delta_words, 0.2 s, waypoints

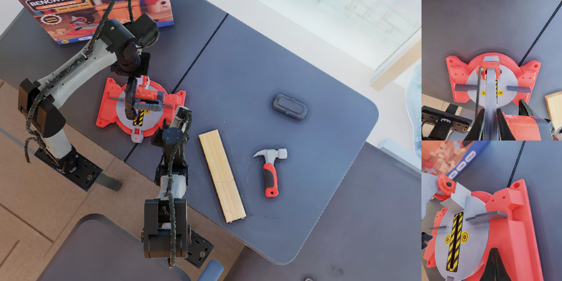R -138 1299 324, -23 56 80, 85 52 -13, 0. L -215 1179 440, 0 100 2, 99 1 -12, 15. Camera 1355, 0 98 20, 100 0 0

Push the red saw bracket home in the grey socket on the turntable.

R down 7 near 4 tipnear 2 L right 5 down 7 ccw 1 tipleft 1 close 15
